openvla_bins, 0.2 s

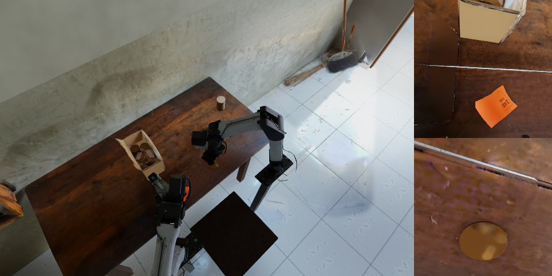R 33 105 1217, 1 54 84, 56 -70 44, 68. L -160 213 960, -32 -7 94, 74 -64 21, 51. Camera 1147, 0 -54 -84

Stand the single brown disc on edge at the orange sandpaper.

127 129 129 129 126 130 182 128 128 128 128 128 128 135
